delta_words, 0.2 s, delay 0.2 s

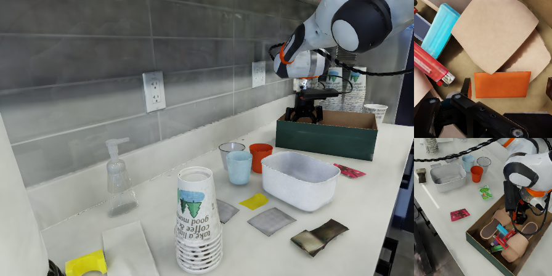R 379 326 984, 1 99 -10, -99 -1 -16, 84. Camera 373, -1 32 95, 100 4 0

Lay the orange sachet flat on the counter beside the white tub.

R right 2 down 31 away 2 tipaway 2 tipright 1 close 1
